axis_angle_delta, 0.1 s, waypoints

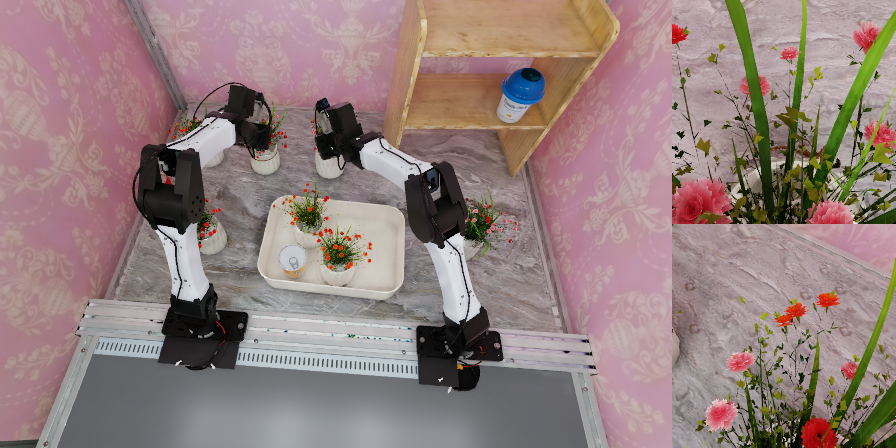R 519 62 119, 65 44 -62, 57 -82 1, 18. L 516 247 107, 59 -7 -80, -12 -99 0, 18. Camera -193 -15 902, 49 2 -87, 7 -100 1

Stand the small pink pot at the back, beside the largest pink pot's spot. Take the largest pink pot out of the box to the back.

right position: 0.0 1.1 0.4; rotation: 0.57 -0.76 0.31 3.1; gripper: 0.0
left position: -0.1 0.3 0.3; rotation: -0.11 -0.97 0.24 1.5; gripper: 0.0
